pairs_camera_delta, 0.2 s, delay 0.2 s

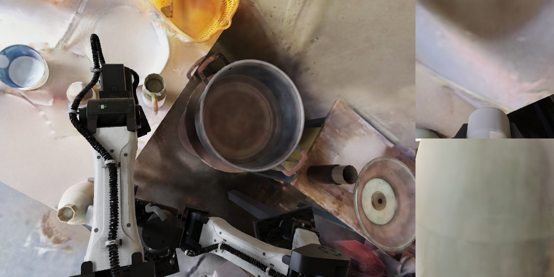R -256 132 512, -97 -26 -4, 25 -96 9, 82. L -205 -24 611, -23 4 97, 89 -38 23, 32. Camera 714, 24 -3 -97

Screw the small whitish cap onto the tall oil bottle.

R: position x=+127 y=-25 z=-1 rotation rx=-4.5 ry=-2.4 rz=+24.8 grip=-41 | L: position x=+55 y=+2 z=-94 rotation rx=+6.5 ry=-0.4 rz=-19.8 grip=-32
